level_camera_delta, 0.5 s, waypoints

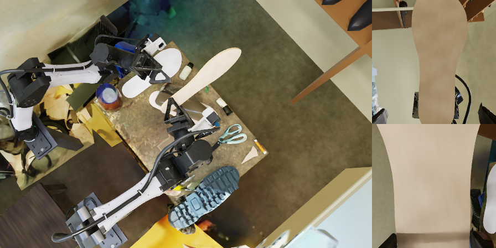R -30 854 214, -23 14 96, 29 96 -7, 72. L -72 878 323, 87 -26 -41, -26 -96 7, 92. Camera 1165, 0 98 18, 100 0 0

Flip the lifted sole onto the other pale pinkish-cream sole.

R500500500500500500459 L572471437501498498500
